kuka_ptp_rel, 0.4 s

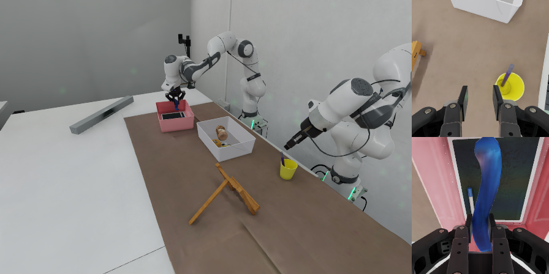R joints -1 14 1 -99 -21 103 -70, 585 -484 166, -16 -34 -93, 97 -24 -8, 25. L joints 0 -39 2 -146 -30 108 88, 365 329 237, 9 -49 -87, -96 -26 5, 34. Camera 1005 826 727, -38 -76 -53, -90 44 0

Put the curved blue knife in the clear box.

R: PTP_REL {A1 2.49, A2 -2.02, A3 1.37, A4 -2.10, A5 1.06, A6 -1.64, A7 5.68}
R: GRIP(0.3)
L: PTP_REL {A1 3.08, A2 0.03, A3 -3.71, A4 4.84, A5 3.91, A6 0.55, A7 -9.61}
L: GRIP(34.8)
